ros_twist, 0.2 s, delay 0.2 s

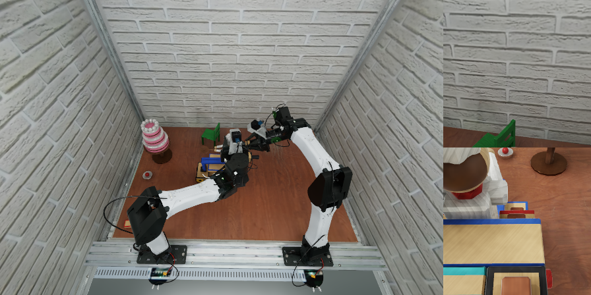R 402 -52 258, 1 87 -49, 100 -1 0, 31. L 364 29 340, 98 18 2, 18 -98 0, 40. Camera -115 67 889, 62 0 -79, 1 -100 1

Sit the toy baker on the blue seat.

right_twist: {linear: {x: 0.000, y: 0.000, z: 0.000}, angular: {x: 0.00, y: 0.00, z: 0.00}}
right_gripper: {position: 0.000}
left_twist: {linear: {x: 0.000, y: -0.001, z: -0.004}, angular: {x: 0.00, y: 0.00, z: 0.00}}
left_gripper: {position: 0.066}
